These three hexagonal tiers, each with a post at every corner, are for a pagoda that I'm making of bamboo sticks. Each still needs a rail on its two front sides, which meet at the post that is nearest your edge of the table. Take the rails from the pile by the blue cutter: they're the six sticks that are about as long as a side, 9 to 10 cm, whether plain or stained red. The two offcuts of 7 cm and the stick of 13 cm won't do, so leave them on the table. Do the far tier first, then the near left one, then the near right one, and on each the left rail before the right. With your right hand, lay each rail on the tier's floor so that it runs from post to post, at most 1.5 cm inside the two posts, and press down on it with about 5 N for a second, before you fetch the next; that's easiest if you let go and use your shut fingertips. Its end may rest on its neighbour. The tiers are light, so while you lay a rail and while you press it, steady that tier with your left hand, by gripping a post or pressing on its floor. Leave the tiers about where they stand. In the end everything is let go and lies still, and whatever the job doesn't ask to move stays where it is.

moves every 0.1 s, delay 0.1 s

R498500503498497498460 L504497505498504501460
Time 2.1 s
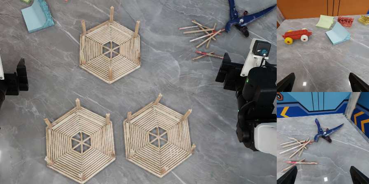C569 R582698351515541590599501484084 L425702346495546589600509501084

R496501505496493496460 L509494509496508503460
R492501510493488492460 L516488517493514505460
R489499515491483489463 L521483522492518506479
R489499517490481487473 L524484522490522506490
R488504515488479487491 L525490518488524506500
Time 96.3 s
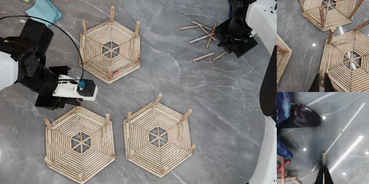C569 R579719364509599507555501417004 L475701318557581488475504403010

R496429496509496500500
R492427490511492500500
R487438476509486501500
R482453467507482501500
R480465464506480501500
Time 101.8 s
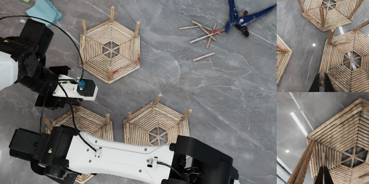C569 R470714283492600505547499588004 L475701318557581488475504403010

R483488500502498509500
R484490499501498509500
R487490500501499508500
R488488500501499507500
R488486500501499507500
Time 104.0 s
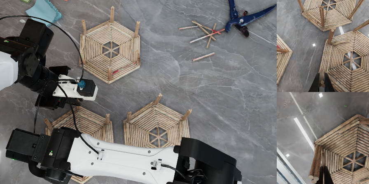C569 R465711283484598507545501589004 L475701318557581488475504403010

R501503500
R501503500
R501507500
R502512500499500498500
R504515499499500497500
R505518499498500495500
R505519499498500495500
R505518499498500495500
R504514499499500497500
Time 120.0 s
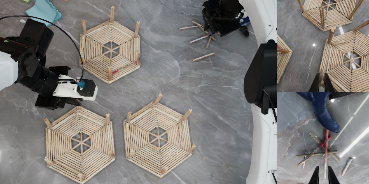C569 R563713375484599505544511411017 L475701318557581488475504403010

R500519496495500500500
R501519496495500500500
R501519496495500500500
R501519496495500500495
R501517497496500499495
R501510498497500499495
R500502500499500500495
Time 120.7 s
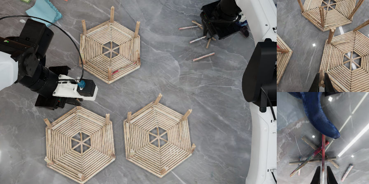C569 R563718374485599500544507411012 L475701318557581488475504403010

R500497501500500500495
R500497500500500500495
R500499498500500500495
hold
hold
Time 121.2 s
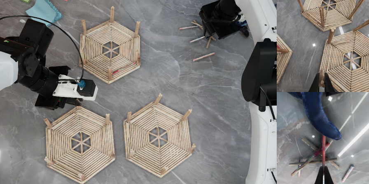C569 R563717375484599501544507411004 L475701318557581488475504403010

hold
R500499499500500500508
hold
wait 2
R500492501502500500500
R500485502503500500500
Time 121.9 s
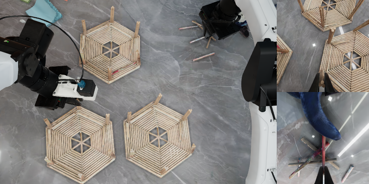C569 R563718374484599501544508411004 L475701318557581488475504403010

R500474504506500500500
R500464506508500500500
R501451506509500500500
R503443506508500499500
R516452503509500496500
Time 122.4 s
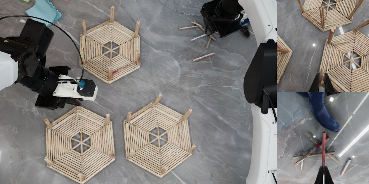C569 R563708375484599506544513411004 L475701318557581488475504403010

R528465499510501493500
R539484493510501490500
R542495499513500489500
R533508506511499490500
R523517512508498492500
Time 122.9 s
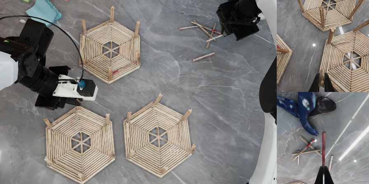C569 R576708369492599509542512410004 L475701318557581488475504403010

R512519515505497494500
R505521512502497496500
R504523508499498497500
R503528504497498498500
R502525502496498498500
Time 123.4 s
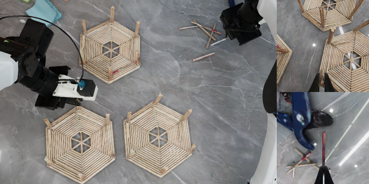C569 R577714370494599509543511411004 L475701318557581488475504403010

R502521502497498498500
R502516503
R502513504
R502510504
R502509504
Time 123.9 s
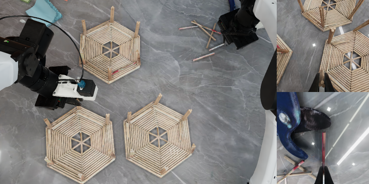C569 R577718369495600507543509410004 L475701318557581488475504403010

R502508504500499498514
R502508504500499498513
R502508504499499498508
R502506504
R501502504
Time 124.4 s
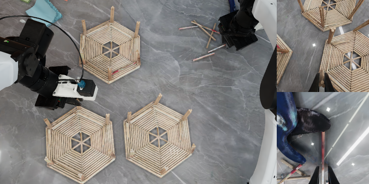C569 R578720370496600506544507410017 L475701318557581488475504403010

R500499503
hold
hold
R500494502502500500500
R500488503503500500500
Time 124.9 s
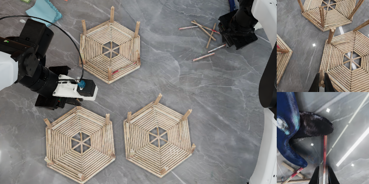C569 R578720370496600507544508411017 L475701318557581488475504403010

R500473506507500500500
R500459508510500500500
R500447510513500500500
R499438511515500500500
R498448509513495499500
R497463507510490499500
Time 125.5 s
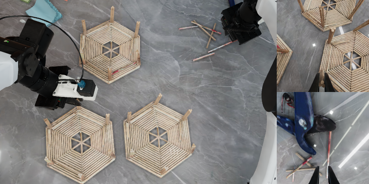C569 R578709373497599516546516413017 L475701318557581488475504403010

R496477505507483498500
R494483505506479497500
R493483506506475496500
R492483507506473496500
R490483508506472496500
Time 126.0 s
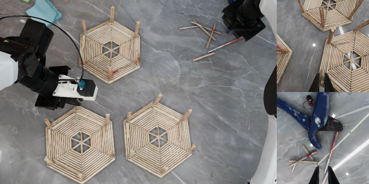C569 R578707374497598517567515428017 L475701318557581488475504403010

R490484509507471497500
R489486508506471497500
R489488507505470497500
R488488508505470497500
R487490508505470498500
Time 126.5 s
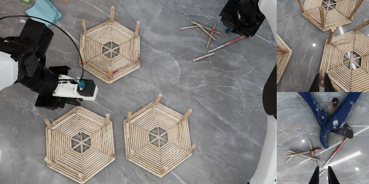C569 R577705377496598520587513452017 L475701318557581488475504403010

R487494506504470498500
R487497505503470498500
R486498504502470498500
R486497505503470498500
R486497504503470498500
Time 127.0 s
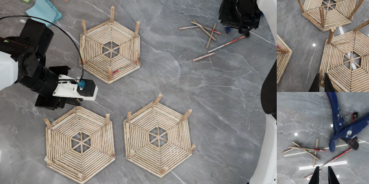C569 R574704380494598521599509489017 L475701318557581488475504403010

R486496504503470498500
R486496505503470498500
R486496505503470498500
R485497504502470498500
R485497503502470498500
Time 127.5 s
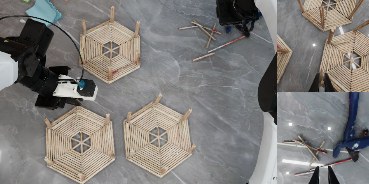C569 R572704382493597521597502523017 L475701318557581488475504403010

R485497503502470498500
R485497502502471499500
R486497503502471499500
R486498503502470499500
R485499502502470499500
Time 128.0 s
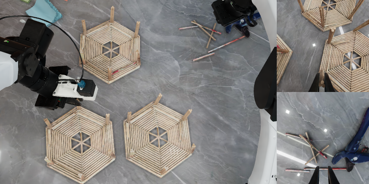C569 R569704384491597521586497551017 L475701318557581488475504403010

R484499502501470499500
R484499501501470499500
R484500502501470499500
R485502499501470499500
R485503500501470499500
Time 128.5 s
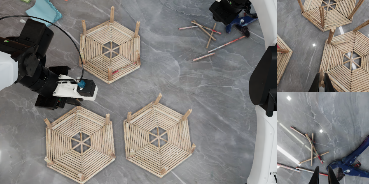C569 R566705387490598520563491577017 L475701318557581488475504403010

R485505500501472499500
R486505500501476500500
R486505499500480501500
R488505499500485502500
R488506499500489503500
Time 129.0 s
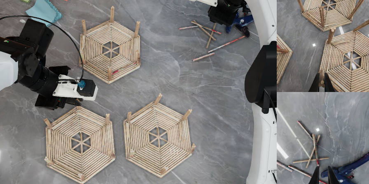C569 R564708388490598518539487591017 L475701318557581488475504403010

R489507498500491503500
R489506498500494504500
R489505498500496504500
R489503498500497504500
R490501499500498505500
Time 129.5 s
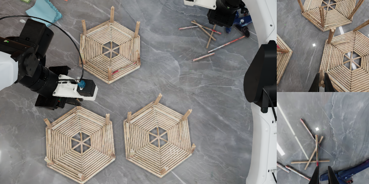C569 R564710387490598517533487593017 L475701318557581488475504403010

R490500498500498505500
R490499498500499505500
R492499498500499504500
R494496499
R496495500
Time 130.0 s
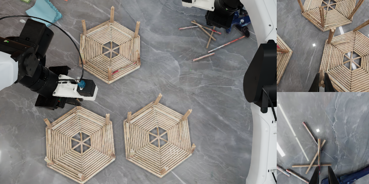C569 R562711387487598516532489594017 L475701318557581488475504403010

R498495501
R500494501
R501494501
R501494501
R501494501
R501494501
R501494501
R501494501
R501495501
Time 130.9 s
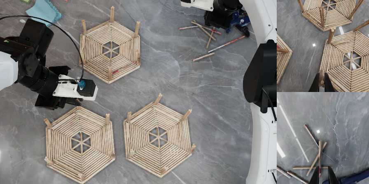C569 R561711387486598516532489594017 L475701318557581488475504403010

R501496501
hold
hold
hold
hold
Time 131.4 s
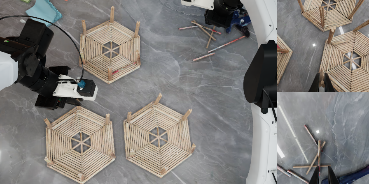C569 R561710387486597517532488594017 L475701318557581488475504403010

hold
hold
hold
R499506499498500498500
R497510499496500497500
R497514499495500497500
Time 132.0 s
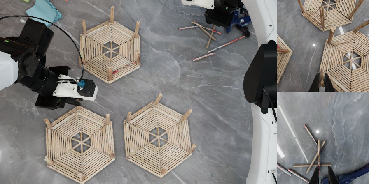C569 R561706388487597519532486594017 L475701318557581488475504403010

R497524496494500498500
R499537491491501498500
R501541489490501498500
R501538491491501499500
R501537491491501499500
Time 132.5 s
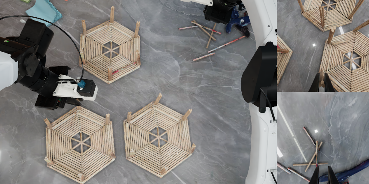C569 R560708388488598518531487594017 L475701318557581488475504403010

R501537492491501499500
R501537492491501499500
R501536492491501499500
R501528493493501499500
R500522495495501499500
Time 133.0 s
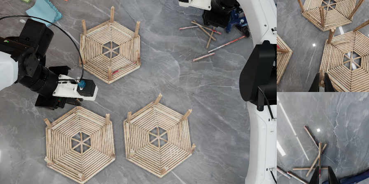C569 R560712387488598514531490595017 L475701318557581488475504403010

R500520496496501499500
R500520496496501499500
R500520496496501499500
R500520496496501500500
R500520496496501500495
R500518496496501500495
R500516497496501500495
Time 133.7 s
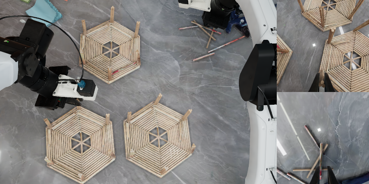C569 R560714386488598513532491594012 L475701318557581488475504403010

R500512498497500500495
R500506499499500500495
R500499500500500500495
hold
hold
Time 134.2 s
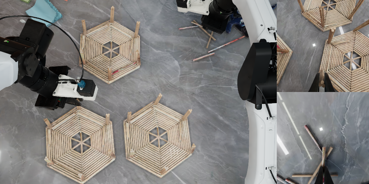C569 R561717386488599510532494595004 L475701318557581488475504403010

hold
hold
R500499501501500500508
hold
hold
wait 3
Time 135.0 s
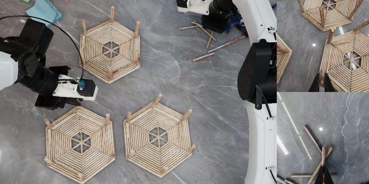C569 R561717386489599510532494594004 L475701318557581488475504403010

R500492500501500500500
R500484502503500500500
R499473504506500500500
R499461506508500500500
R499446505509500500500
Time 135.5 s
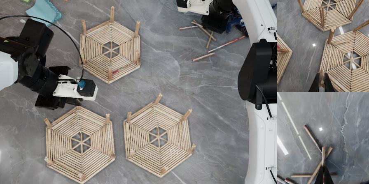C569 R561716386489599511532493594004 L475701318557581488475504403010

R499434504509500500500
R495433493508497500500
R492439480506495499500
R488454464502493498500
R485466459501491498500
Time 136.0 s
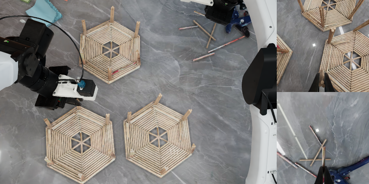C569 R559700382488598516530488595004 L475701318557581488475504403010

R484476460502490498500
R484479464503489498500
R485478467504489497500
R484476469505489497500
R484476467505489498500
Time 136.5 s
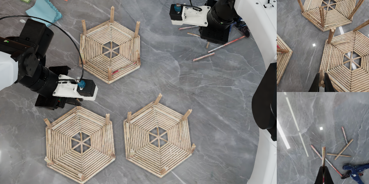C569 R552697363490599510518492598004 L475701318557581488475504403010

R485477466504489498500
R485478465504489498500
R485480465503489498500
R484481464503489498500
R484481464502489498500
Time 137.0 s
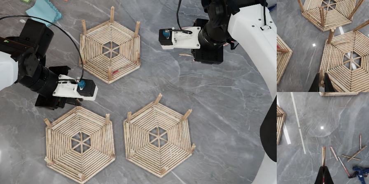C569 R545693347491599509504492600004 L475701318557581488475504403010

R483482463502489497500
R483483462501490497500
R481485461500490497500
R481486461499490498500
R479487462499491498500
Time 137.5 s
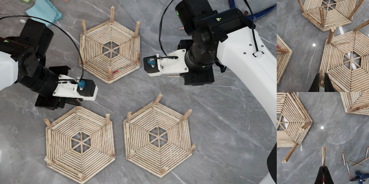C569 R536690332493599508488491599004 L475701318557581488475504403010

R478487462498492498500
R476488464498492498500
R475489465498492498500
R474491466498493497500
R473491467498493497500
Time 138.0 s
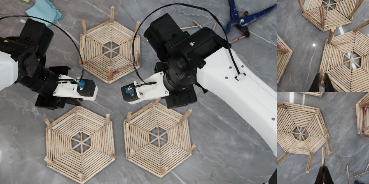C569 R523689317494600504473494596004 L475701318557581488475504403010

R472490470498493498500
R470490473498493498500
R468491476498494499500
R466494477497493498500
R467496476497493497500
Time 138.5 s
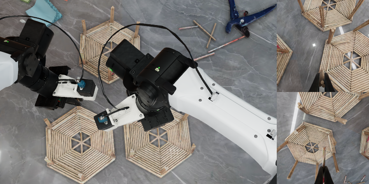C569 R509688305495600502460496592004 L475701318557581488475504403010

R467495476497493497500
R468494475497493498500
R468494475496493498500
R468494474496493498500
R467494473496493497500
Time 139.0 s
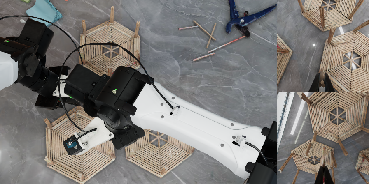C569 R492688294497600499448499585004 L475701318557581488475504403010

R468498472495492497500
R470501472495492497500
R479514477495495497500
R487525482496497498500
R494533489497499499500
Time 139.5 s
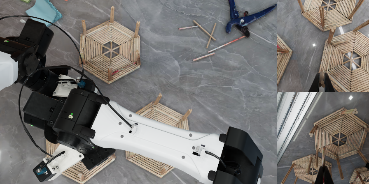C569 R482694284501600496440504580004 L475701318557581488475504403010

R496535494
R494528498
R492523499499500503500
R492519498499500503500
R494517497
